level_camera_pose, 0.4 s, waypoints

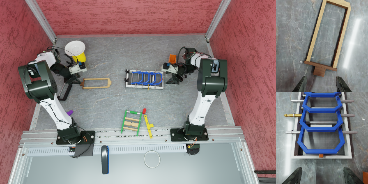R 188 869 547, -64 77 5, 6 -1 100, 71. L -356 859 526, 45 89 8, 32 -8 -95, 47. Camera 917, 0 89 46, 100 0 0
R547717387436577505506499600071 L411715381545589508532492405047

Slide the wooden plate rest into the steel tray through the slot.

R547717387436577504506499600070 L410715381549587504509499400047
